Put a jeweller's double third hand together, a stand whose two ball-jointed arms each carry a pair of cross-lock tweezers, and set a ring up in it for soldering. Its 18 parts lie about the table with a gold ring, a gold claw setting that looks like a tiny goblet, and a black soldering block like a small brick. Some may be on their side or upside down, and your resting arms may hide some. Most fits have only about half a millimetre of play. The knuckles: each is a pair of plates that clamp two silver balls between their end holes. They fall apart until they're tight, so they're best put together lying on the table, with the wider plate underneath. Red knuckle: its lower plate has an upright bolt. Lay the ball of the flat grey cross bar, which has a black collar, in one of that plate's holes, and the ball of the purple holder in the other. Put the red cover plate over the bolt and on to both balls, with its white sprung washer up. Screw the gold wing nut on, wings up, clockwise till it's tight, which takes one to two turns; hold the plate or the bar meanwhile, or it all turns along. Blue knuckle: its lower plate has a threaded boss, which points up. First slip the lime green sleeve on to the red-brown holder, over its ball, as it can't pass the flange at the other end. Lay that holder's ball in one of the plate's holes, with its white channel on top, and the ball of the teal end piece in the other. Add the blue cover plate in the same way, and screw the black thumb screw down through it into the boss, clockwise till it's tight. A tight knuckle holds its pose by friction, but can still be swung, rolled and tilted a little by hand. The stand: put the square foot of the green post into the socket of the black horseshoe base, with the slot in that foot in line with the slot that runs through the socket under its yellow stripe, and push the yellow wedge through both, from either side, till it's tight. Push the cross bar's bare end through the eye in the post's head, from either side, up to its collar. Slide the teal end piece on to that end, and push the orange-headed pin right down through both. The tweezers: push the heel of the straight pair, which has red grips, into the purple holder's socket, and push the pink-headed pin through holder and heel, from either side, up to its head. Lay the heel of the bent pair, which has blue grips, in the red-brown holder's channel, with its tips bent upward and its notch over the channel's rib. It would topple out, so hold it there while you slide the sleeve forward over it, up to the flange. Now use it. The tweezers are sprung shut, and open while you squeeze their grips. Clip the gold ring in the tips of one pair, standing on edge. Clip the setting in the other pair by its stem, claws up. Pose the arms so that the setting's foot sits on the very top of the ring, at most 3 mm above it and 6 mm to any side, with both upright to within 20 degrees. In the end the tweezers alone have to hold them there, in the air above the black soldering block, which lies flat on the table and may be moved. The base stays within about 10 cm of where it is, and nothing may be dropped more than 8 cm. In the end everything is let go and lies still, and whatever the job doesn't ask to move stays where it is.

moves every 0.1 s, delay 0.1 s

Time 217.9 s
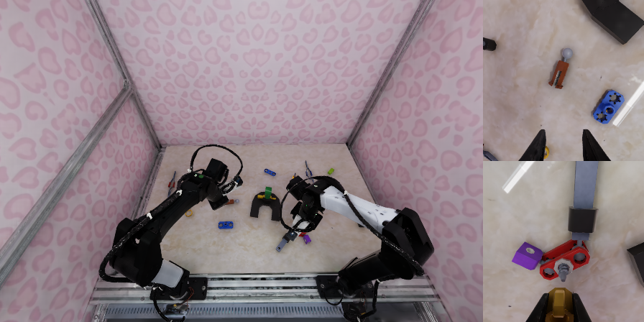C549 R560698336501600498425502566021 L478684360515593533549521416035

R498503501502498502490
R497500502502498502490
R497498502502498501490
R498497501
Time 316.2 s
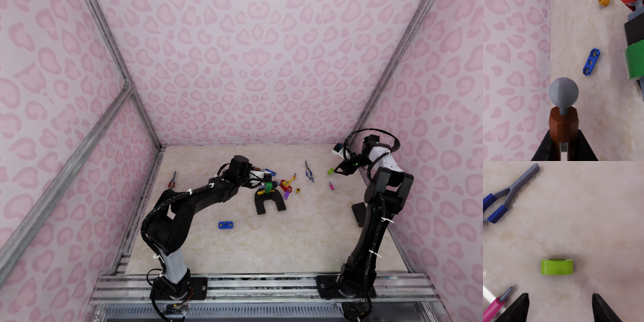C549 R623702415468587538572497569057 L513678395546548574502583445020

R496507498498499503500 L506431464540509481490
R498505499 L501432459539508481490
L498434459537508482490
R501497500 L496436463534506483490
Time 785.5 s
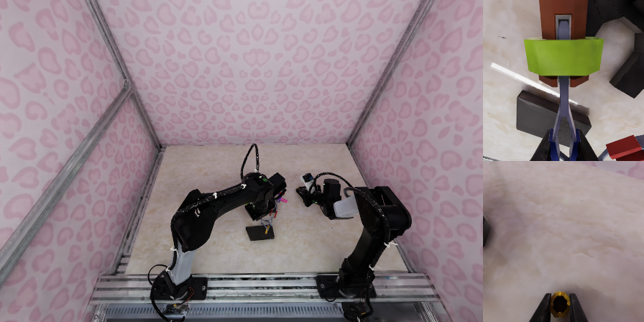C549 R568710389448549570580499560017 L517697347501600507585495552022

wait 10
R500484500
R500468499499500500490
R499447497497500500490
R499429499497500500490
R490428490493501501490
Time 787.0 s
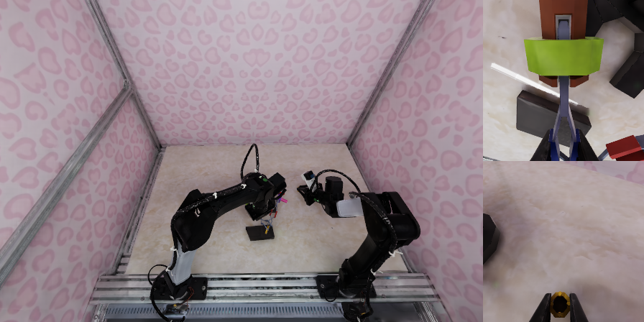C549 R568701388448550570580500560017 L517697347501600507585495552022

R481440475486501502490
R475464462480502501490
R477479460478504500490
R481485462479506499490
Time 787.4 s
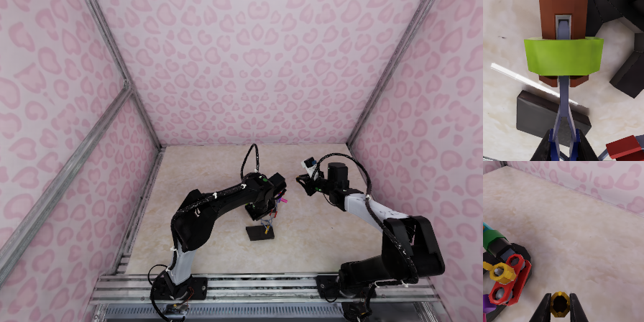C549 R561680383445551566578505562017 L517697347501600507585495552022

R492491474485507498490
R493487474488508498490
R491485472489508497490
R484479466489507497490
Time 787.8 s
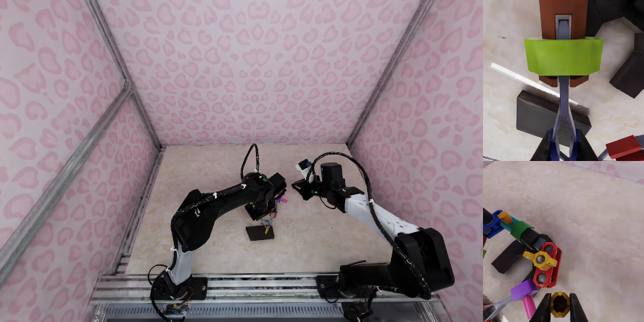C549 R554679374446562557580515559017 L517697347501600507585495552022

R484475464491507497490
R489479462491509496490
R492483461490510496490
R495485460491511495490
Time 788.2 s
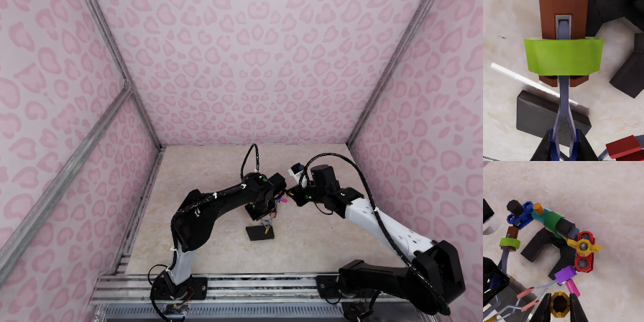C549 R545674361448569551580519557017 L517697347501600507585495552022

R497485460493511494490
R498485459494512494490
R504487474497511495490
R502487471498508495490
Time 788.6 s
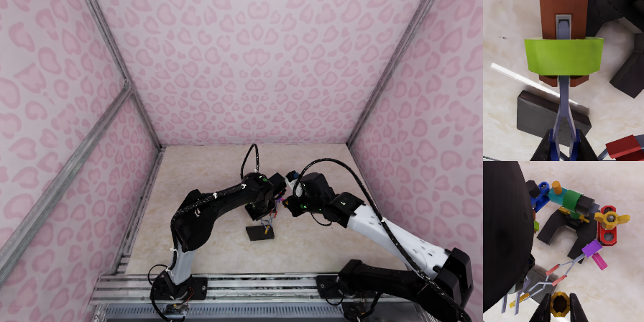C549 R541672349455575549585519549017 L517697347501600507585495552022

R497488461499504495490
R493487452500503495490
R492489460500498496490
R494489462502499497490
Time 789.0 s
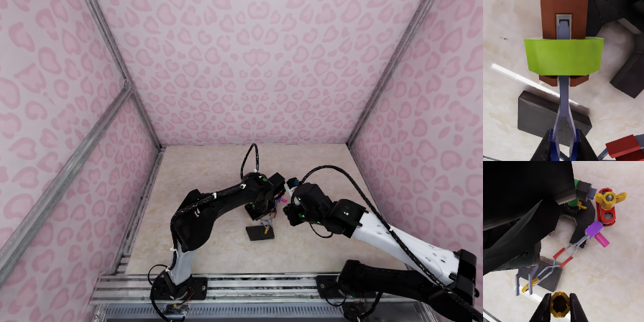C549 R539671338461578549588516545017 L516697348501600507586495551022

R506485473508508497490
R504481466512509498490
R500479468518509502490
R499479476523510506490
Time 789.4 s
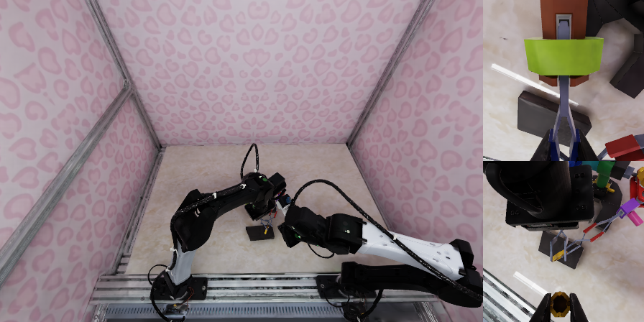C549 R533671323461578548585512551017 L516697348501600507586495551022

R494485489527509509490
R492492500528508510490
R493498520527508507490
R492497532524507506490
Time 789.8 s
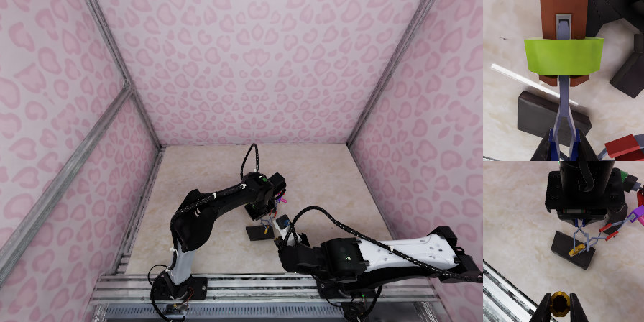C549 R529672313457566561584504555017 L516697348501600507586495551022

R493497534521505503490
R494494531519503502490
R495490521515502502490
R496490517512502502490
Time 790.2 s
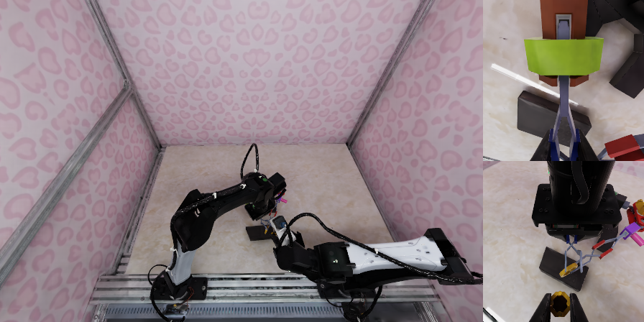C549 R527676321458556571585496553017 L517697348501600507586495552022

R498491515509502501490
R500495516508503500490
R502497515507503500490
R501497513506502500490
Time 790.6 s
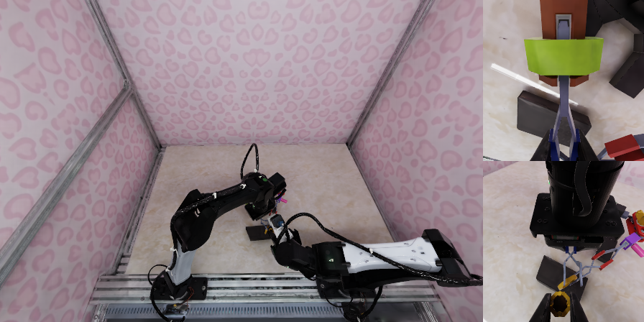C549 R525677324457552574585494553017 L517697348501600507586495552022

R501497512506502500490
R500497511505502500490
R501497508505502500490
R502496506504502500490
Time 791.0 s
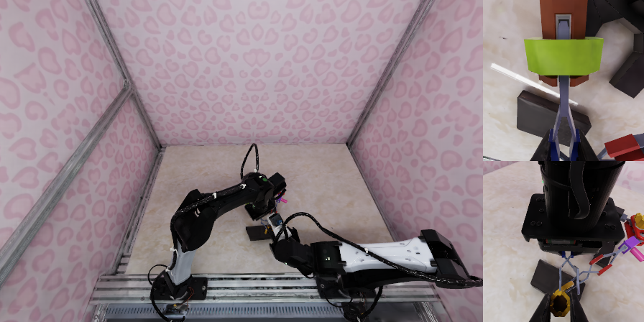C549 R525679327458550576585492552017 L517697348501600507586495552022

R502494505503501500490
R503493505503502500490
R503494504503502500490
R503494504503502500490
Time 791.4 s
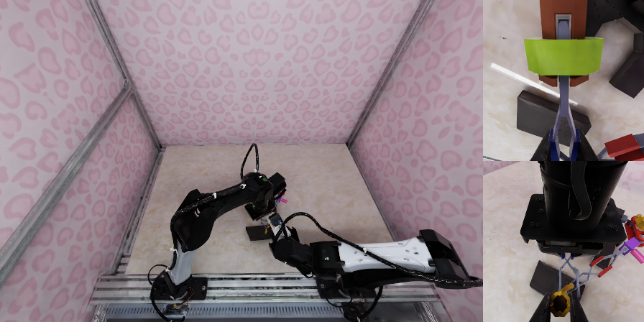C549 R525679327458550576585492552017 L517697348501600507586495552022

R503494504503502500490
R503494504503502500490
R503495503
R502495502
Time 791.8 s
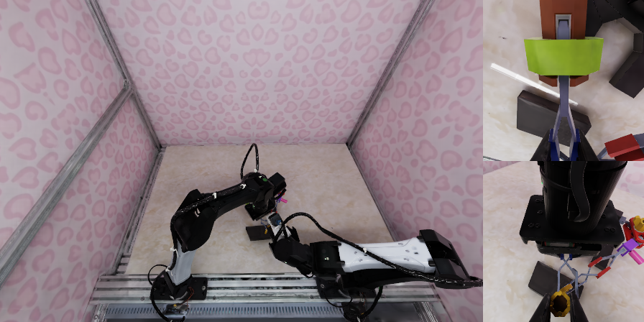C549 R525678327459549577585490552017 L517697348501600507586495552022

R501496501
R501497501
R500498500
hold
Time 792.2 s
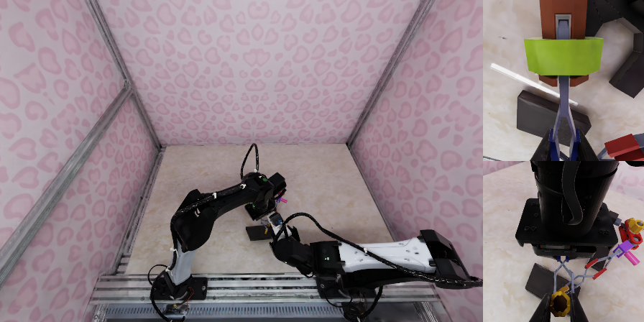C549 R526678328460548578586490551017 L517697348501600507586495552022

hold
hold
L500501500500500500514
hold
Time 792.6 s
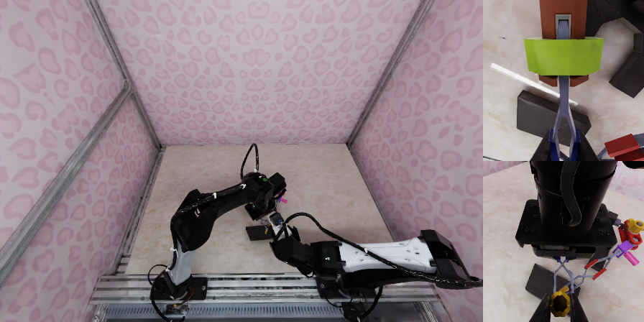C549 R526677328460548578586490551017 L517697348502600507586495552024

hold
L496501497498500501491
L495501496498500502491
L496501496498500502495
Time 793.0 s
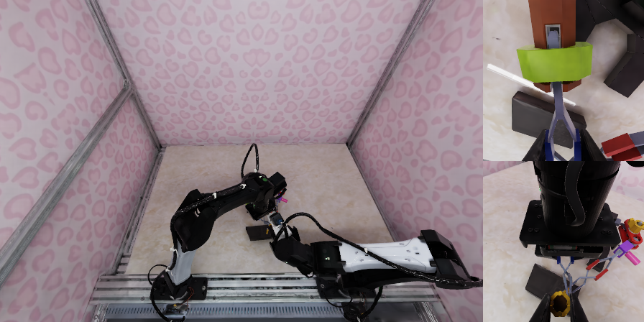C549 R526677328460548578586490551017 L518697348503600508585493551030

L496501497
L497501498
L497501498
L497501498499499501512
L498501498499499501512
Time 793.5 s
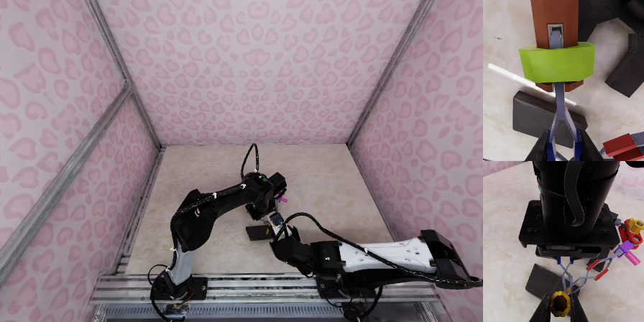C549 R526677328460548578586490551017 L518697348503600508585493551030

L498501499500500501507
L498500499
hold
hold
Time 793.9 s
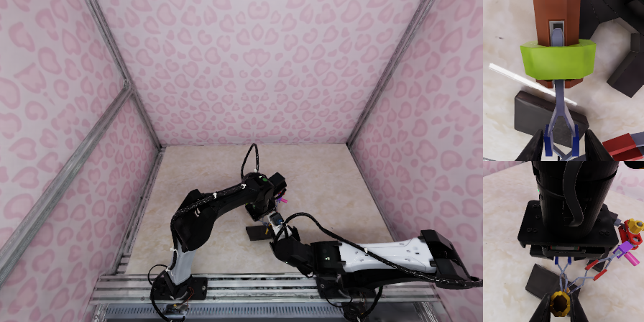C549 R526677328460548578586490551017 L517697348502600508586494552039

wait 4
L498500499500500500494
L498500498500500500494
hold
L500498500
L501496501
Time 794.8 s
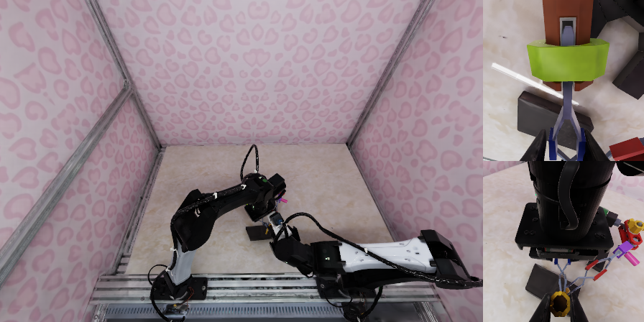C549 R526677328460548578586490551017 L516698347501600507586496552034

L501496501
L501496501
L501496501
L501496501
L501496501
L501497501
L501497501
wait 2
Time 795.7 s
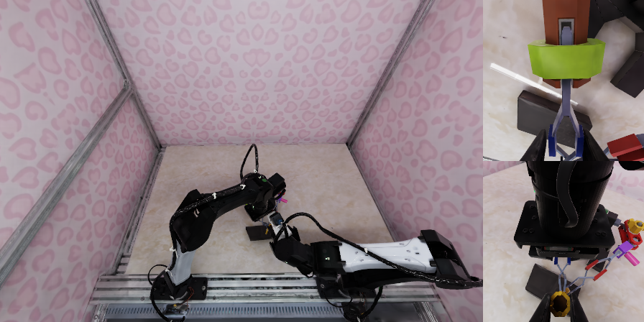C549 R526677328460548578586490551017 L516697347502600507586495552034

L500501501500500500491
L500501501500500500491
L500501500500500500495
hold
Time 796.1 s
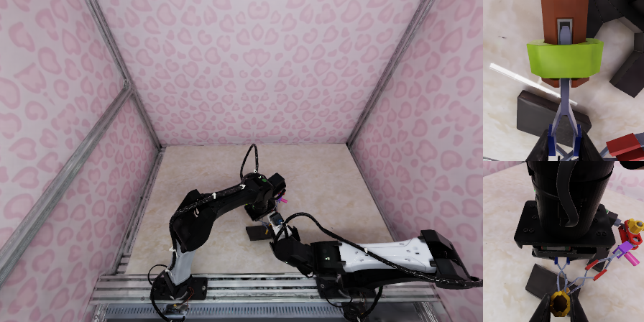C549 R526677328460548578586490551017 L517697347502600508586494552027

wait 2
L500500500500500500490
L500500500500500500490
L500500500500500500492
L500500500500500500495
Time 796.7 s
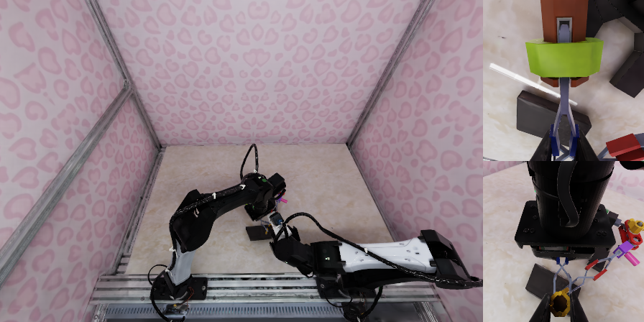C549 R526677328459548578586490551017 L517697347502600508586494552022

L500500500500500500495
L500500500500500500495
L500500500500500500505
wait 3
L499499500499500500500
L498498500498501499500
L497496500497501499500
L497495499497502498500
L497496499497502499500
L498496499
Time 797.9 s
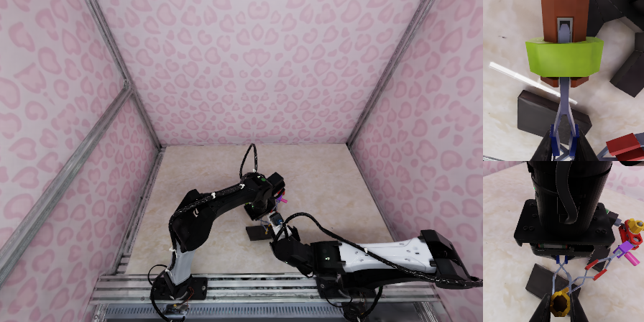C549 R526677328459548578586490551017 L516697347503600506586494551022

L499497498
L499497498
L499497498
L499497499
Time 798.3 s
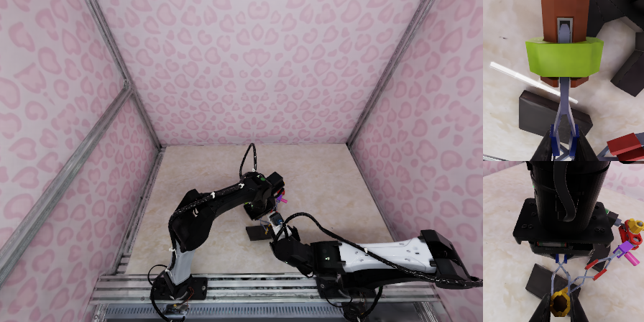C549 R526677328459548578586490551018 L516697347503600506586494551022

L500497499
L500497499
L500498499
hold
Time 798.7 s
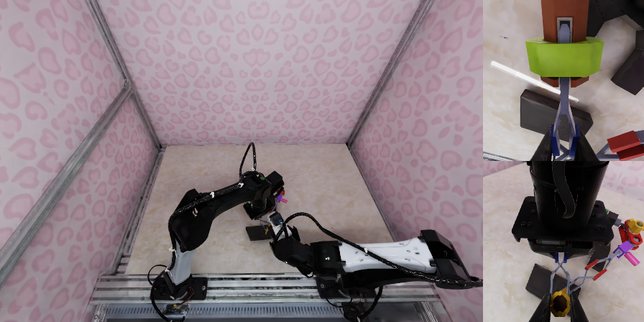C549 R526677328459548578586490551018 L516696347504600505586495550022

hold
R498505504500501502490
R496509507499501504490
R497510507499501504490
R499514506
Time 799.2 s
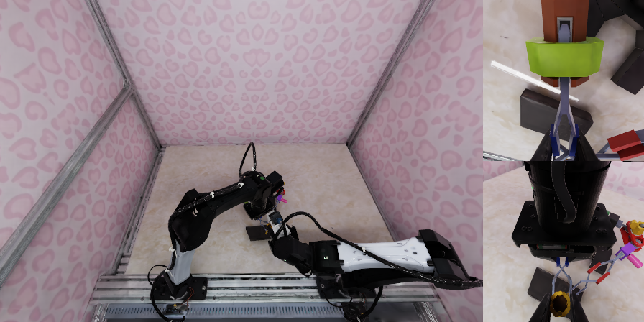C549 R524677329459547578586493550018 L516696347504600504586495550022

R500516504500500502490
R500517504
R502517503
R502515502
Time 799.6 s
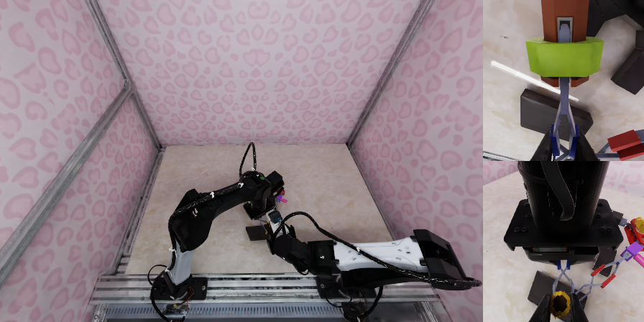C549 R523680331458546578587496549018 L516696347504600504586495550022

R503515502
R503516501
R504514501
R504512500
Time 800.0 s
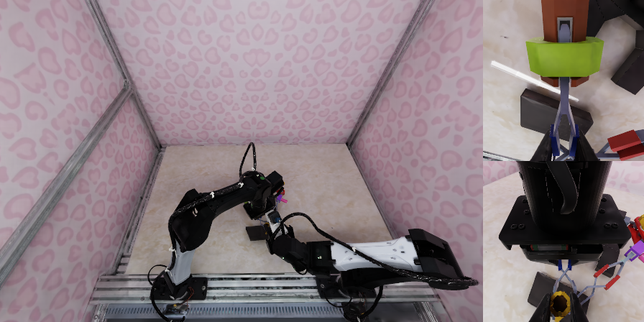C549 R523682331457545579587497549018 L516696347504600504586495550022

R505510500
R506510500
R506511500
R507511500499500497490
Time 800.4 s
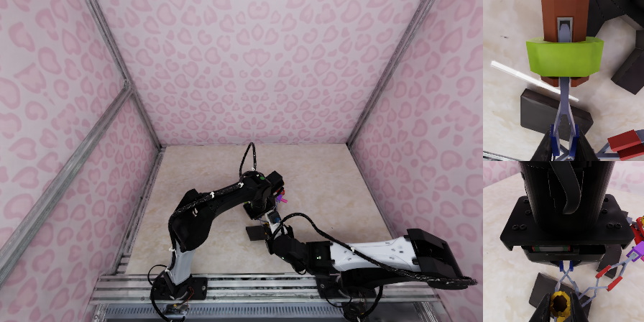C549 R522682332457544579587497549018 L516696347504600504586495550022

R505509500
R503504500
R501502499
hold
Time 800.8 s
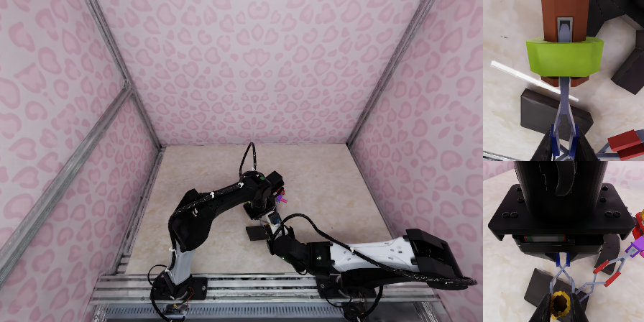C549 R524685332458546578587496549018 L516696347504600504586495550022

hold
R502502500
R502502500
R502503500
R502501500
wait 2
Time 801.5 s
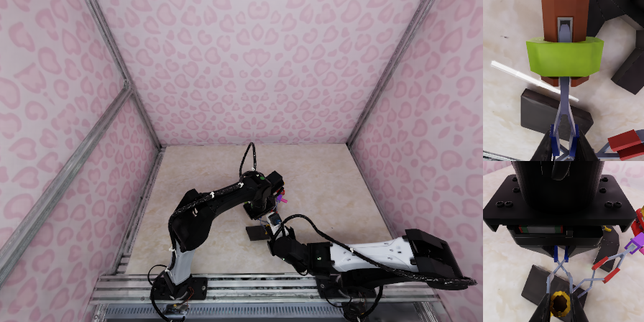C549 R525686331458547578587495549018 L516696347503600504586495550022

R499497501
R499497501
R499497501
R499497500
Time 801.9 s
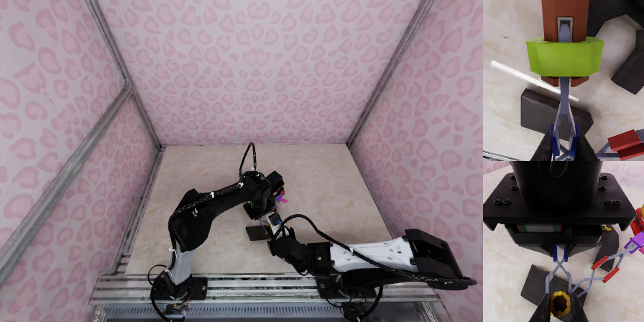C549 R525686331458547578587495549018 L516696347503600504586495550022

R499498500
hold
hold
hold
hold
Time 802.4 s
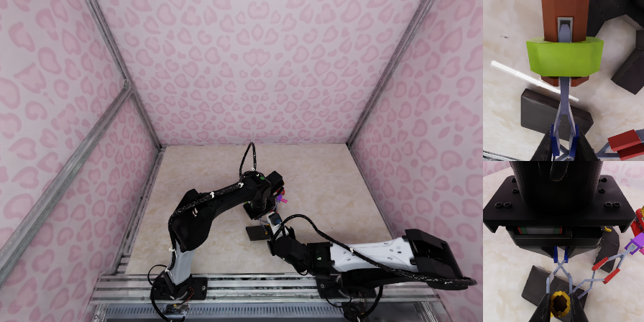C549 R524686332458546578587496549018 L516696347503600504586495550022

L500500500500500500514
hold
L500500501500500499495
L502500502501500499487
